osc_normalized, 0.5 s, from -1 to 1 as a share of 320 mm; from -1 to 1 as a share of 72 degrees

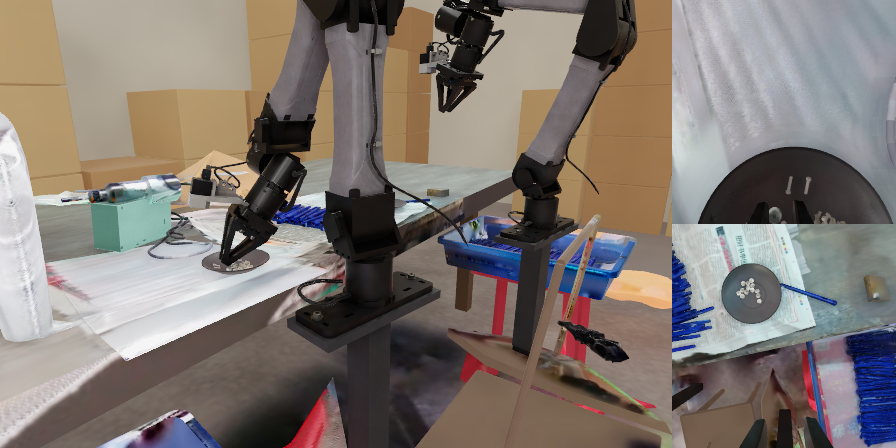R 245 -257 261, 41 -1 -91, -2 -100 0, 24. L 266 317 28, 21 58 -79, 94 -34 -1, 16. Camera -369 628 267, 73 -63 -27, -66 -75 -2

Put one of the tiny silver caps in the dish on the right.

[0.000, 0.000, 0.000, 0.000, 0.000, 0.000, 0.46, -0.008, 0.000, -0.020, -0.003, 0.020, 0.005, 0.68]
